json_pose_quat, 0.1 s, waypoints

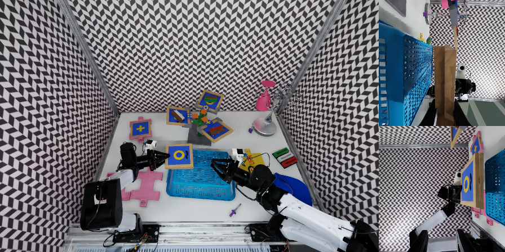R 214 -39 256, 50 87 -1, -1 -1 -100, 36. L 293 170 171, 22 -97 -5, 7 -4 100, 18. Camera -107 58 905, 63 1 -78, -1 -100 -1
{"right": {"position": [0.214, -0.039, 0.256], "rotation": [0.680, -0.687, 0.183, -0.179], "gripper": 0.036}, "left": {"position": [0.293, 0.170, 0.171], "rotation": [0.685, 0.719, 0.103, 0.057], "gripper": 0.018}}

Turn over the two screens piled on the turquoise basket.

{"right": {"position": [0.214, -0.038, 0.256], "rotation": [0.680, -0.687, 0.184, -0.178]}, "left": {"position": [0.292, 0.170, 0.188], "rotation": [0.658, 0.721, -0.065, 0.210], "gripper": 0.000}}
